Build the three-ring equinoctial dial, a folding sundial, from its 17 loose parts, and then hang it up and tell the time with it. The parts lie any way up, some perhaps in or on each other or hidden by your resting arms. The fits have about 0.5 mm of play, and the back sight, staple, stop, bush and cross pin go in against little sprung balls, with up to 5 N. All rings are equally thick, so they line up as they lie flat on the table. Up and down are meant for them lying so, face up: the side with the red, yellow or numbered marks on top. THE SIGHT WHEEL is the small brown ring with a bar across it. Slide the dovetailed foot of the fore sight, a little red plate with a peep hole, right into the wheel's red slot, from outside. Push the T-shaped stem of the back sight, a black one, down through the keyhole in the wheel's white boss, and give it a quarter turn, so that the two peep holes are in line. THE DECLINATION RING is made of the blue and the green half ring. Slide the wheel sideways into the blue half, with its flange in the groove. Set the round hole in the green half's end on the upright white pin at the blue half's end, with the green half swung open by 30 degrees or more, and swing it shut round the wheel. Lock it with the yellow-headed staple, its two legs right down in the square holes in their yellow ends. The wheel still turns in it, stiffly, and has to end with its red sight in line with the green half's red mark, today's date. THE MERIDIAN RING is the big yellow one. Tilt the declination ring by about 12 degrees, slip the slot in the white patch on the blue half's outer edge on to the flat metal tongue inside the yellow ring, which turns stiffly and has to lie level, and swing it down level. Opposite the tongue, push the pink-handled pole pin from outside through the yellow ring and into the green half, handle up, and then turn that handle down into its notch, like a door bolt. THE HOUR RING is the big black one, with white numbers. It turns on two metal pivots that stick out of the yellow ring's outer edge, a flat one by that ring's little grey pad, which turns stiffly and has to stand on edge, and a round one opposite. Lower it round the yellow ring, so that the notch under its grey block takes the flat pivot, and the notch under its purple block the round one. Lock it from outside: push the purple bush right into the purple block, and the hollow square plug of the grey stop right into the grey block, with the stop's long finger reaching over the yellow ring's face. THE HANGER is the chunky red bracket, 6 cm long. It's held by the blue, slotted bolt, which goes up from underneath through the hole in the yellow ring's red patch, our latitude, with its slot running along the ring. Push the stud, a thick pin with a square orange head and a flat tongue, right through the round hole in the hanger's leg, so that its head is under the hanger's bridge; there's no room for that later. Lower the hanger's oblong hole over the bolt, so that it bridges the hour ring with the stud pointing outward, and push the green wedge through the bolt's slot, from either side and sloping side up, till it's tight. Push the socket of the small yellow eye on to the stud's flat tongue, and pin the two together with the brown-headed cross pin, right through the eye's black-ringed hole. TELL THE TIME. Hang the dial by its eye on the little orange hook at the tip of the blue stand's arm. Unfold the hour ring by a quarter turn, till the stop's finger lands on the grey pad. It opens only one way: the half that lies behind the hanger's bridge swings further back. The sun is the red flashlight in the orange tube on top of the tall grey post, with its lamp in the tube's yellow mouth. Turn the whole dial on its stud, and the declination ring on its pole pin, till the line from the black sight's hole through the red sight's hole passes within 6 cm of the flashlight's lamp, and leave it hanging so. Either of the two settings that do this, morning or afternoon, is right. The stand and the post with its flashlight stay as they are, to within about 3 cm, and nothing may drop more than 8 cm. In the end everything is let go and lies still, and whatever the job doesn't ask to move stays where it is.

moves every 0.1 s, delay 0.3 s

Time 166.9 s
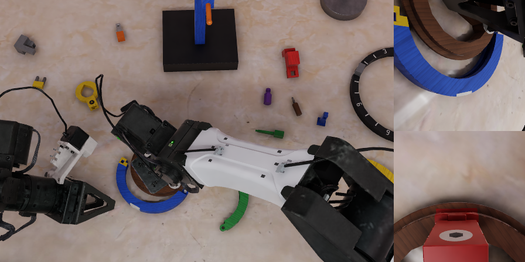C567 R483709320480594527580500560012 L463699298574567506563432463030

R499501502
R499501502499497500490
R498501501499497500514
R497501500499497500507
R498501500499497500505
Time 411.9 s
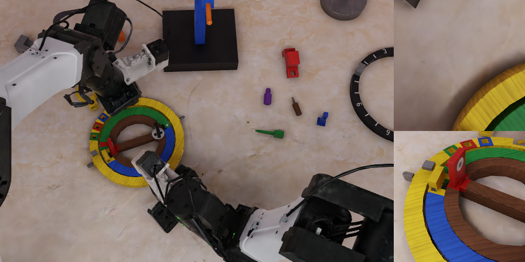C567 R478705311434550557566501575000 L469705351526596515553499415011

R505510497498500496500 L499504500499500503490
R505510497498500496500 L498504499
R506510498498500496500 L498504499
R505510498498500496500 L499504499
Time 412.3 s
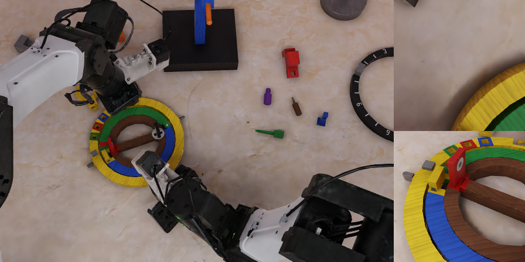C567 R478705311434550557566501575000 L469705351524596514553499415011

R505510497498500496500 L499504499
R505510497498500496500 L498504499
R505510497498500496500 L498504499
R505510498498500496500 L499504498
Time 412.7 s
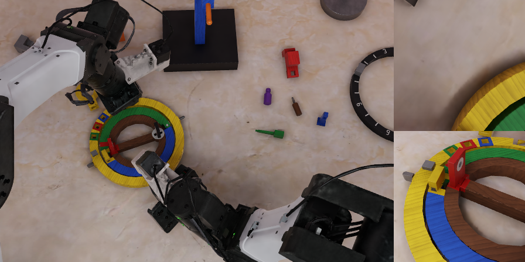C567 R478705311434550557566501575000 L469705351523596514553499415011

R504507498498500497500 L498504498
R502504499499500498500 L498504499
R501502499 L498504499
R500500500500500500500 L498504498
L499504499
L498504499
L498504499
L499504498
L499504498
L499504498
R504497496 L498504499499499500516
R508495493 L498504499499499500516
R516491488499501499500 L499503499499500500513
R522487484 L498499499
R531482487498504497527 L498499499
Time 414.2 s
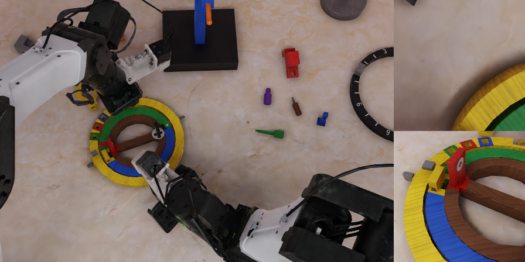C567 R478705311434550557566501576000 L469706350522597513553499415019

R528464497500507503527 L498499499
R532461506499511503518 L496495499
R531459514500513505500 L494492498
R528456521501515506500 L493488497499499500500
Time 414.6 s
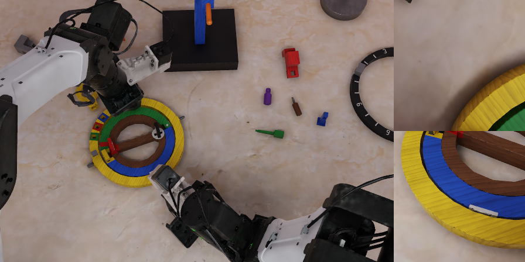C567 R488709304440561552565499576018 L469707350522597513553499415025

R525452526502516508500 L493483497
R523450529503516510500 L492478495
R525450531503517510500 L491474494
R512456526505512511500 L492474496
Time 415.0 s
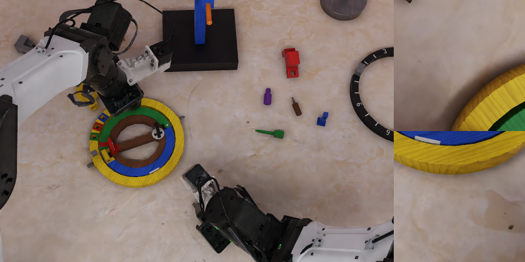C567 R504708302452572550571498570027 L469707350522597513553499415025

R511457526505512510500 L494468495501497500500
R513457530505513510500 L497462495502495500500
R516452535505515510500 L499456494503494501500
R516447541506516511500 L506457487502491502540
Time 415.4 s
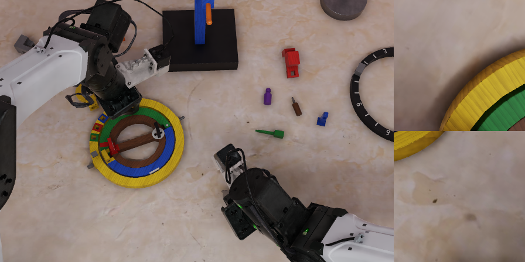C567 R515704306462576552580499560027 L469707348521597509553497415025

R514446543506516511500 L515461481501490503540
R514449542507515510500 L519466479501489504521
R515451542507515509500 L520470476500487505500
R516452543507515508500 L518471474500485506500
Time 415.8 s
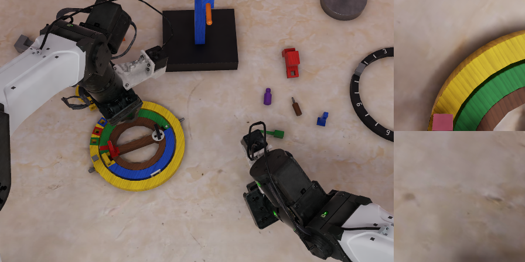C567 R528703309474584548588500547027 L468702343516598505558495419055

R515452545509515508500 L517471475500485506500
R517454547509516507500 L518470475501485506500
R519458548507516506500 L519469476501485506500
R517461547508515505500 L517469482502487504500
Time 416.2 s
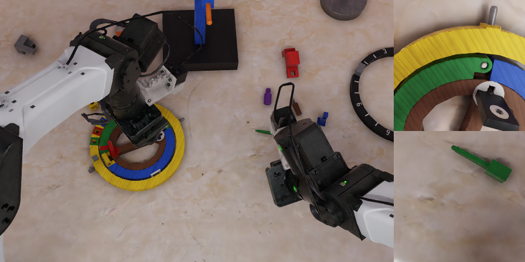C567 R539700315484589544595502531027 L476700332508600500565495424065

R519461549508515505500 L514470488503489502500
R521461551508516504500 L509474492503490502500
R519462550509515504500 L506476496504492501500
R520463552509516503500 L503478502505494500500
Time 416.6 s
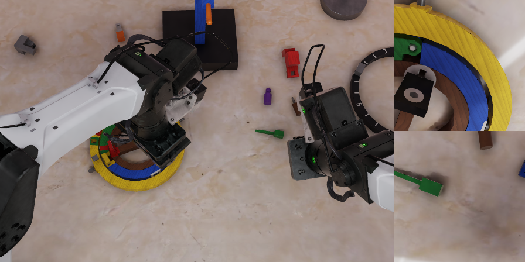C567 R549697321492592537599502515027 L483698321501600496572497430065

R523464552508517502500 L501480505505496499500
R520465551509515502500 L500480507505497498500
R523466553509517501500 L500480508506498498500
R524466554508517501500 L501480509506499498500
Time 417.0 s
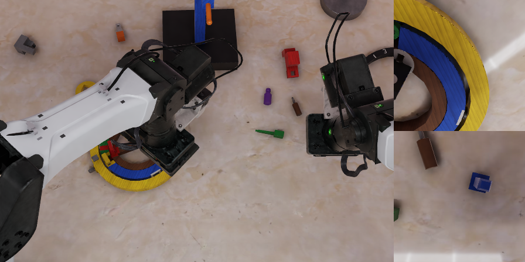C567 R557695328498596528600502500027 L485697318498600494576498435065

R521468551509516500500 L501480509506499498500
R523469553508517500500 L501482508505499497500
R524471552507517499500 L500486505504499498500
R521471551508515499500 L500491503
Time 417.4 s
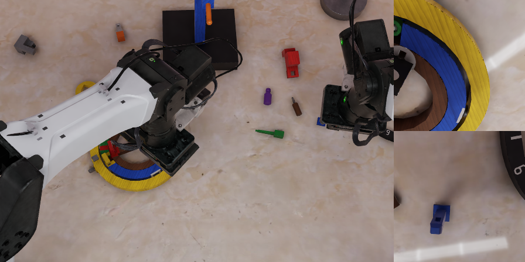C567 R565694337502598520599501483027 L485696318497600495577499436065

R520473550509515499500 L500496501
R516473545510513498500
R513473546511511498500
R513474544512510498500
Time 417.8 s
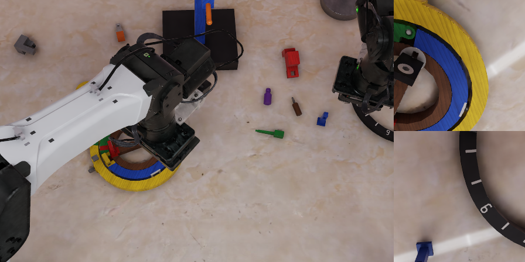C567 R572693346504599511595499468027 L486692319499600499577500436065

R513475541512509498500
R512475538513508497500
R510475537514506497500
R509474536515505497500
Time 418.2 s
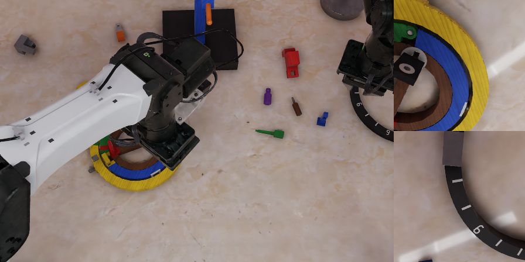C567 R575693352505600505592498460027 L486692320499600499577500436065

R509474538516505497500
R510474539516505497500
R510475537516505497500
R509475534516504497500
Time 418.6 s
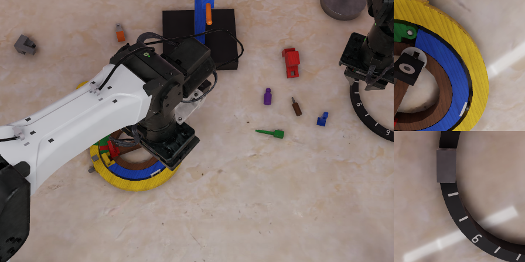C567 R576693354505600502590496456027 L486692320499600499577500436065

R508475531516503497500
R507474531517502497500
R507474532517502497500
R507475533517502497500
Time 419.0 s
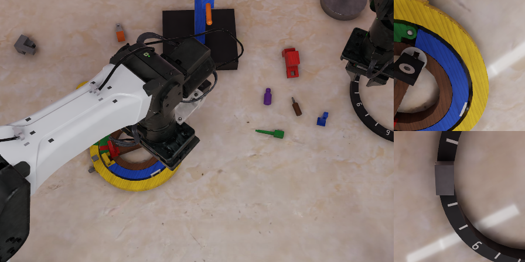C567 R577694356505600500589496454027 L486692320499600499577500436065

R506477531516502497500
R505482524514501497500
R503487517510501498500
R502488511508500499500
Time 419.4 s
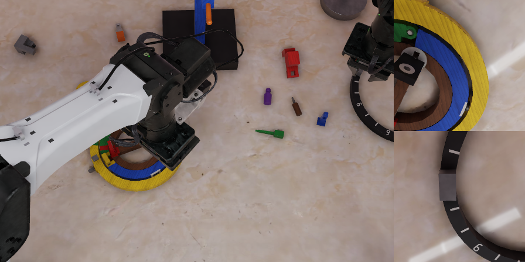C567 R577691359506600505588497453027 L486692320499600499577500436065

R501490506505500500500
R500491503503500500500
R500496500
hold
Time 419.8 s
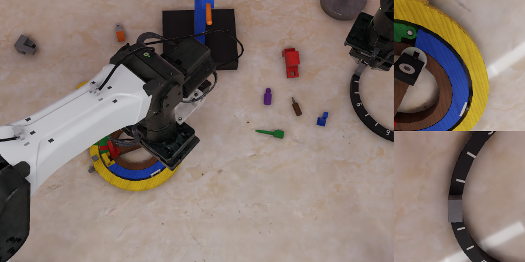C567 R579689363508599513588499452027 L486692320499600499577500436065

hold
hold
hold
hold
